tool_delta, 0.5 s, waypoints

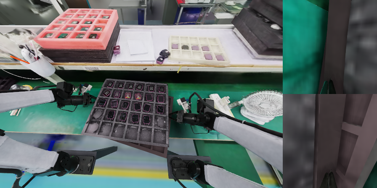R 159 509 129, -78 56 29, 59 81 1, 0. L -294 513 236, 79 55 26, 57 -82 0, 0. Camera 567, -1 88 48, 100 1 0

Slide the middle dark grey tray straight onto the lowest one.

R455465504515494498500 L506529528487483507500
